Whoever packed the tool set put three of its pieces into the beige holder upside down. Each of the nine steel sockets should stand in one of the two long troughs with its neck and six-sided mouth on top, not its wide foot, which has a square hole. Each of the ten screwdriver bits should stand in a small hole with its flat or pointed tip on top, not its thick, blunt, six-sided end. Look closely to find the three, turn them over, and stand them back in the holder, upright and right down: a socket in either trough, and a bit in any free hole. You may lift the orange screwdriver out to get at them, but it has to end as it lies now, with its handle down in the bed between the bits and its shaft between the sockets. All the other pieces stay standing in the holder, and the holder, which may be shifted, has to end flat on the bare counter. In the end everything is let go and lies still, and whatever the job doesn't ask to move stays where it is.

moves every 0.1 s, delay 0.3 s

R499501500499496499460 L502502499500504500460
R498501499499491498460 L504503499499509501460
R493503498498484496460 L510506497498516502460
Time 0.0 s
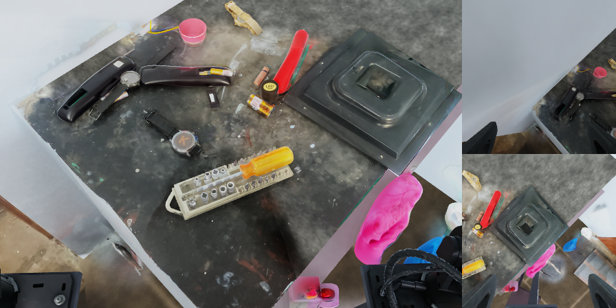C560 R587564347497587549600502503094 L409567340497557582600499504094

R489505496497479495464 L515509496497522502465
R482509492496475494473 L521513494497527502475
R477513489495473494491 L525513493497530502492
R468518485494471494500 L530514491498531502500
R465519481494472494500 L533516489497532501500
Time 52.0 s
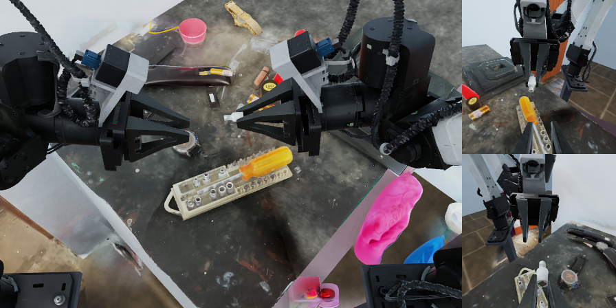C560 R504598322401514495496506600011 L491599317599512504505490401020

R503488494505499509490 L511490507505496494500
R504488494505499508490 L510493508505495495500
R504487494505499508490 L510493508505495495500
R504487493505499508490 L509491508505495496500
R504489493505499507490 L506491508505496496500
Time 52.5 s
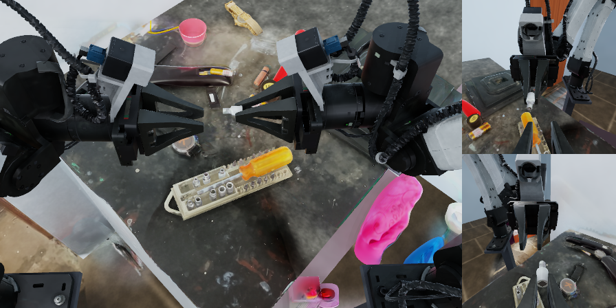C560 R504596322400507496497506600011 L495596318600506505505494400020

R503490495505499505490 L503492509505496496500
R502490498505499504490 L502492509505496496500
R501493499504500503490 L502492509505496497500
R501496499503500502490 L502492508505496497500
L502493507504497497500
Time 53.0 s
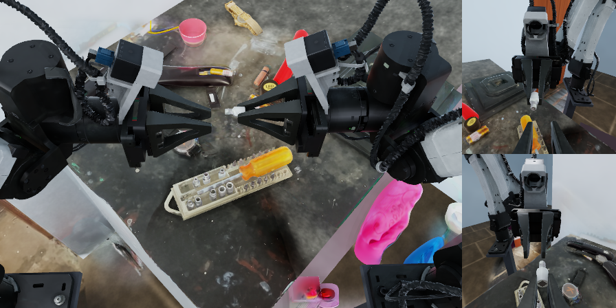C560 R504594321400502495496503600011 L497596318600504505506494400020

L502494505503498498500
R500502500 L501495503502499498500
R500502500 L501495501
R500502501 L501496501
R499502501 L501498500
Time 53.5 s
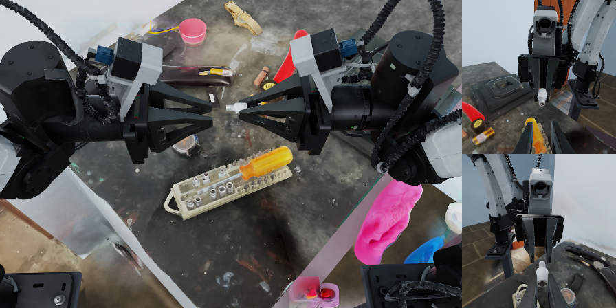C560 R505592320400500495495500600011 L497595320600502509509497400020

R499502501
R500502501
R500502501
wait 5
L503498499501501500500
L506495499502502500500
L508495499501503500500
L509499500
L506504500
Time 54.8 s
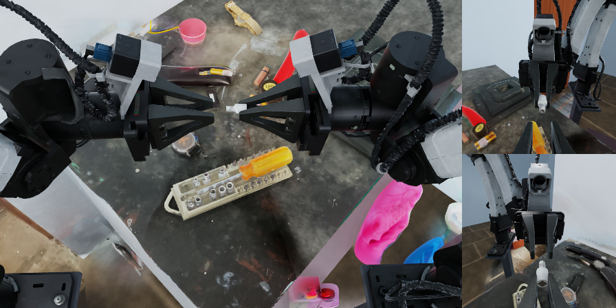C560 R505593320400500495495500600011 L498592320600500508508499400020

L506507500498502502500
L506506502498502502500
L506505502
L506505501
L506507500498502502500
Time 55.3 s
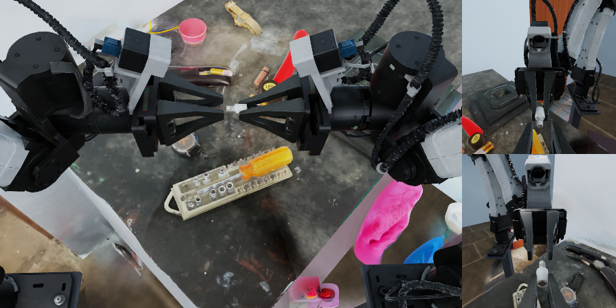C560 R505593320400500495495500600011 L501591320600499505505500400020

L505507500498501502500
L503506500
L501504500
L500504501
L500504501
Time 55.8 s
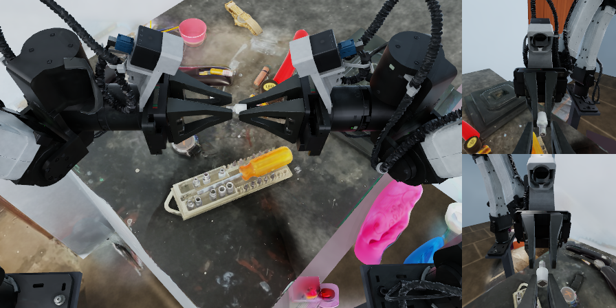C560 R505593320400500495495501600011 L503591320600500503503499400020

L500504501
L500504501
L500504501
L500503500
L500503500
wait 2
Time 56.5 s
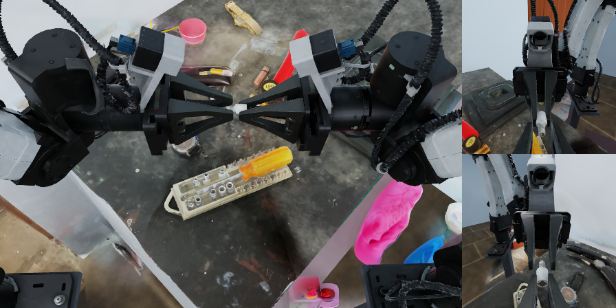C560 R505593320400500495495501600011 L503592320600501504504498400020

hold
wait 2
L499500500501501500480
L499500500501501500480
L499500500501500500494
L500500500501500500495
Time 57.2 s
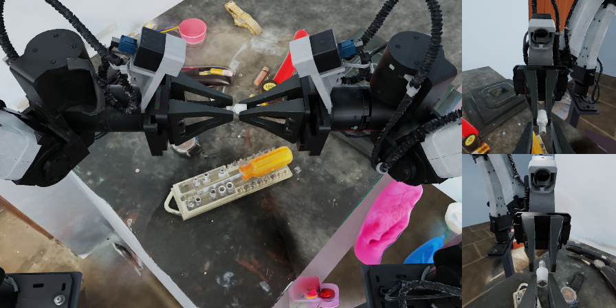C560 R505593320400500496496501600011 L503592320600501504504498400006

L500500500500500500495
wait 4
R499500499500500500514
R499499499500500500509
R500499499500500500507
R500499499
R500499499
R500499499
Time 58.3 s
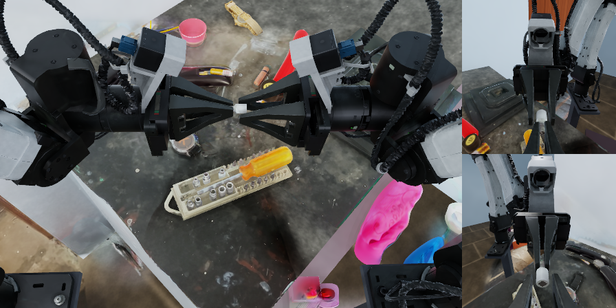C560 R505593321400500496496501600020 L503593320600501504504498400006

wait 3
R507500500500502500500
R513500501500504500500
R525501501500504498500 L499500500499499504495
R533503502500503495500 L499501500498498509495
R539505503500500488500 L497501499497497516495
R541510502498497481500 L496499498498495520495
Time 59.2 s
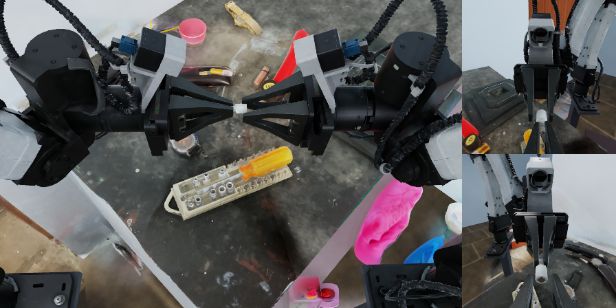C560 R508593322400501499499501600020 L503593320600502504504497400006

R541512503496494477500 L494506496496494524495
R544517502493493474500 L492519495493494527495
R539519496491494477500 L491525495493495523495
R546517494491493475500 L488526494493495524495
R552514493491493473500 L486522492494495524495
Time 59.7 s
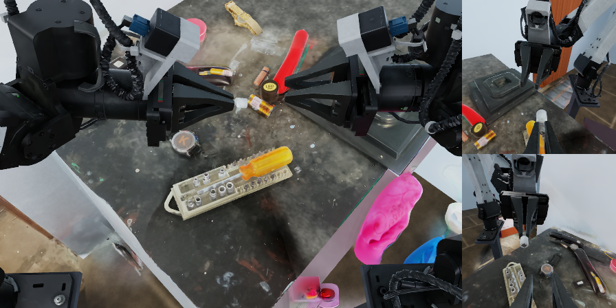C560 R521591329401516506505493600020 L503591321597522509510496401006

R544511489492493478500 L489510493497496518495
R545510489492493476500 L487508493498496518495
R544510488491492475500 L485513492497495521495
R539510487491493474500 L484515491497495524495
R534510488491494474500 L482516491497495526495
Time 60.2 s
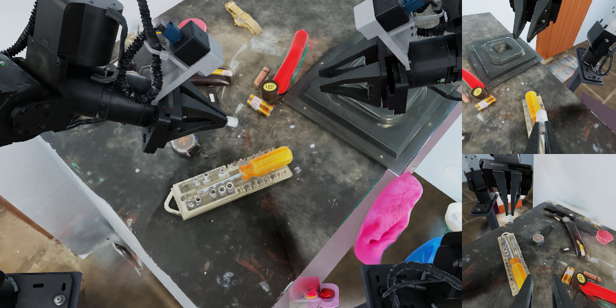C560 R535594336409541507504493600020 L500600320587548511517490402006

R526509489491495476500 L480521492496494527495
R521509491491497478500 L478526492494494529495
R514508492491498482500 L478530492493493530495
R510507492491499485500 L477531492493493530495
R505505492491499490500 L477529492494493529495
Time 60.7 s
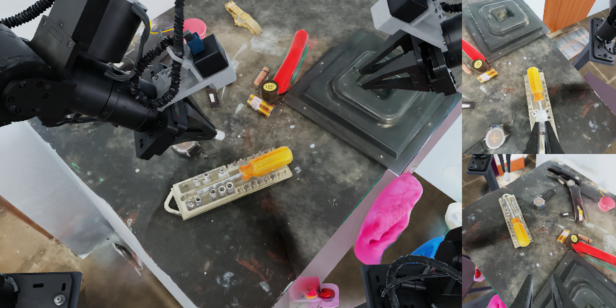C560 R548595337426567504498492600020 L496604317569572512526492404006

R502504492491500495500 L477527493494492529495
R500503493491501498500 L478526493494491529495
R499502493492501499500 L479525494493490529495
R498502494492501500500 L480524494494490527495
R498501494492501501500 L481521495495491524495
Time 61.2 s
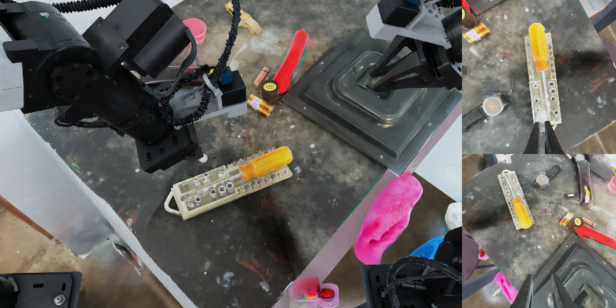C560 R551597336436577502495493600020 L491615315539592509532496405006

R498500495493501501500 L482515495496492519495
R498499496496501501500 L485512495497494514495
R498499497 L487509496498495510495
R498499499 L489509495498496508495
L491510495498496507495
